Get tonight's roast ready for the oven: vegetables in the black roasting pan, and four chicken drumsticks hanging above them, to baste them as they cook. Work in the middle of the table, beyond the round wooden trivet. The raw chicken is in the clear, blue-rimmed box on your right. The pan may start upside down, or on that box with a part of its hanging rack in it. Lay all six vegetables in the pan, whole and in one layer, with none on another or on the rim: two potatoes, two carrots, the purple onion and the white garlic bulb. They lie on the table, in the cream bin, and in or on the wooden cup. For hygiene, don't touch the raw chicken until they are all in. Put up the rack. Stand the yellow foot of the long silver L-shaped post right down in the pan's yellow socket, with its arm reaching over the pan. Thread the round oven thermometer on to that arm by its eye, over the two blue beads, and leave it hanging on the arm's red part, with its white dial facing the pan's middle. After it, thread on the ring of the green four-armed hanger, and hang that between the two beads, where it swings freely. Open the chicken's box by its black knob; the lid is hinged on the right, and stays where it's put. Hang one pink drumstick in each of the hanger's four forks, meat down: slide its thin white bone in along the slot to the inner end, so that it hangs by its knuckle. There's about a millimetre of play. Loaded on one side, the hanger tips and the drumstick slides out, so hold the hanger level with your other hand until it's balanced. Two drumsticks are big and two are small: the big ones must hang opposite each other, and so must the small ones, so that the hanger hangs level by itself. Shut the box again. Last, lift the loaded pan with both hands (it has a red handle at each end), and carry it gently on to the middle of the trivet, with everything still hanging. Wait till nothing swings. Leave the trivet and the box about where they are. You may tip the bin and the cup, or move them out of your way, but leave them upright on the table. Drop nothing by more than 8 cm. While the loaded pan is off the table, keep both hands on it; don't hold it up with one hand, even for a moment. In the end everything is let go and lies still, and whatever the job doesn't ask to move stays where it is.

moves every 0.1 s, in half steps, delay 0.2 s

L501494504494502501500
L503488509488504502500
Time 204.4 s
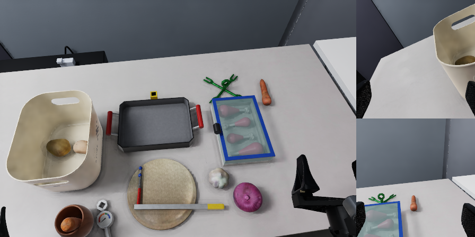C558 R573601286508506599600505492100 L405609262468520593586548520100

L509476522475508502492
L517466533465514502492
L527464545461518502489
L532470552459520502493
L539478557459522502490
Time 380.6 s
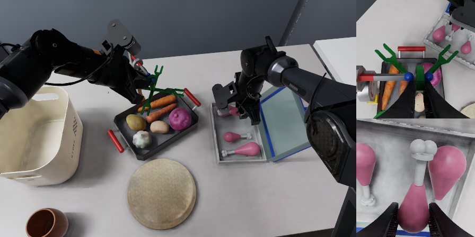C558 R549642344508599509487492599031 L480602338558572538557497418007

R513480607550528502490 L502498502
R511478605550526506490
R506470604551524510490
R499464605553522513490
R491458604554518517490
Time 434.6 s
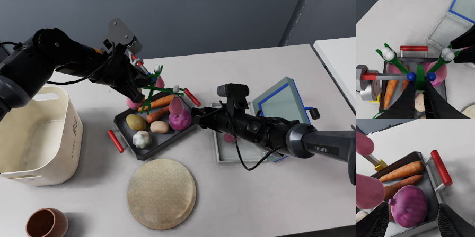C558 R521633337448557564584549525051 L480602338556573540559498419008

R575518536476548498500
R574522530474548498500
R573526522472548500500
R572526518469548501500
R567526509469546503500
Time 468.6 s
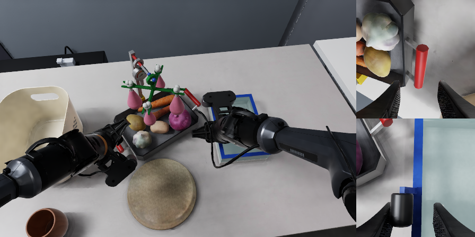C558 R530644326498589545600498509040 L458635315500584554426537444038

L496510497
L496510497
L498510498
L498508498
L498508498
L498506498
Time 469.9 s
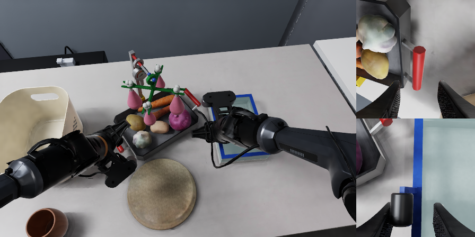C558 R530644326498590544600497509040 L457636315500584554425535444038

R503408466500500502500
R502414500491494505500
R499430542485488508500
R490448561486486510500
R485460570488478514500
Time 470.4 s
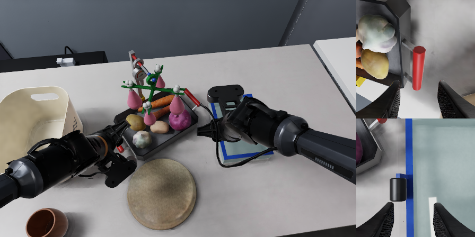C558 R533631323500593538600496509041 L457636315500584554425535444038

R482468576489472520500
R481472566493474519500
R472480571497472522500
R467486580496468524500
R471490564501476518500
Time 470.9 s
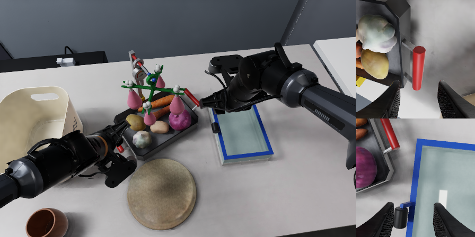C558 R532626336487596526597507523041 L457636315500584554425535444038

R468502562501476518500
R459514564499476518500
R461516565501476518500
R464522557501478516500
R468520550504482515500
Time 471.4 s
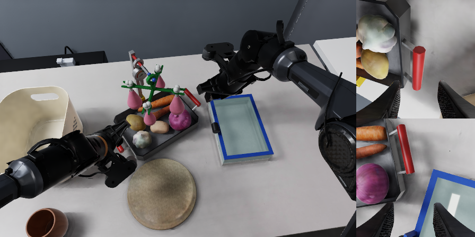C558 R526630347472595515590521539041 L457636315500584554425535444038

R470518546504484515500
R475514541504486513500
R480508535506490511500
R483504532507492509500
R485502530507494507500
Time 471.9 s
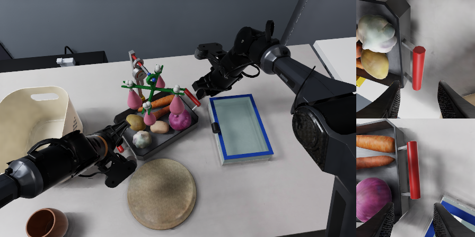C558 R522636353464593509583528548041 L457636315500584554425535444038

R485500528507496507500
R488500526507496507500
R487500528507496509500
R488500526507496507500
R490496523507498507500
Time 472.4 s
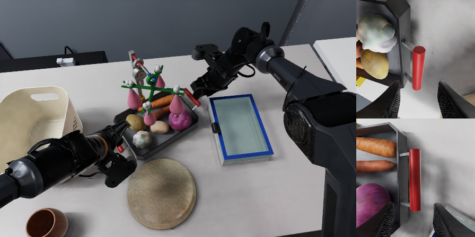C558 R520639356460591506579532552041 L457636315500584554425535444038

R493492521509500506500
R495488519510500504500
R497486520510502504500
R495488519510502504500
R495488519510502504500
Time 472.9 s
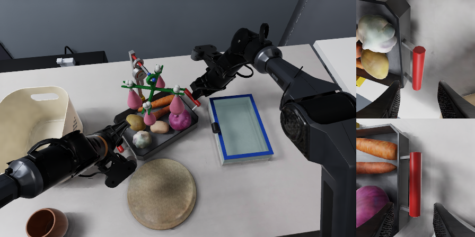C558 R519640356458591505578533553041 L457636315500584554425535444038

R495488515508502503500
R498490514506502503500
R500494510
R501496506
hold
hold
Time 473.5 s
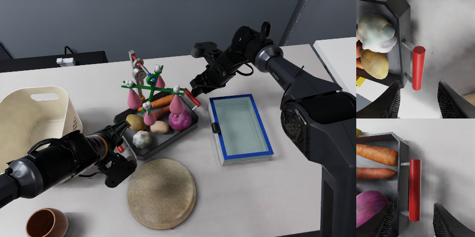C558 R519638358457590507578533554041 L457636315500584554425535444038

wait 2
R493510503503500496494 L501510506
R487520504505500495494 L500520512502500500500
R481532505505500495490 L501532520504500501492
R479540503503500494493 L502534527504500499492
R482542497501500494500 L502530527504500499495
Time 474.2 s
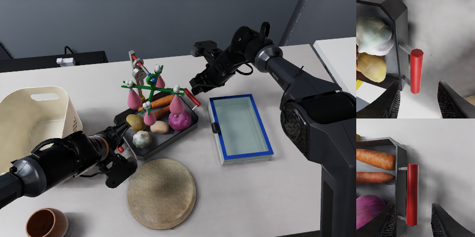C558 R518639360457590511578531554034 L457639316499585553424534445035

R489536494499500494500 L501520520
R493532493497500493500 L503514521
R495530493497500495500 L503510521505498497500
R495528493 L505510521505498497500
R493526495 L504506523505498495500
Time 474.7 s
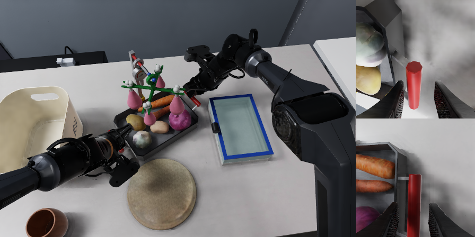C558 R514644361459590512578528555031 L457645318498585553423533445031

R493524495 L505502521505498495500
R493522495 L505502521505498495500
R493520495 L505504521
R494514497 L505500519
R495510495 L504496515
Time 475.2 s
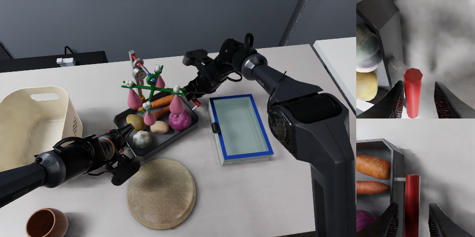C558 R513647361459591512579528555031 L457648320498584554424533445031

R495508495498500498468 L504492513505500497469
R495506495498500498468 L504492513503500496470
R497506495498500498483 L499494508502498498484
R500506498498500498485 L499496506502498498486
R500506498498500498485 L497496506500498498486
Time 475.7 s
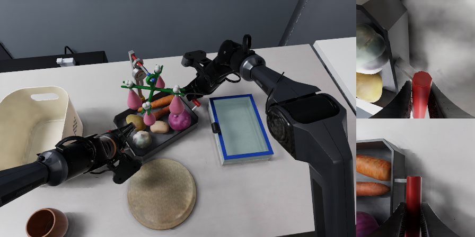C558 R513648360459591511579529555015 L458648321500584555423535446015

R500506498498500498485 L497496506500496498486
R498506498 L497496506
R498504498 L497496504
R500504498 L499496504
R502504498 L499496504
R502504498 L499496504
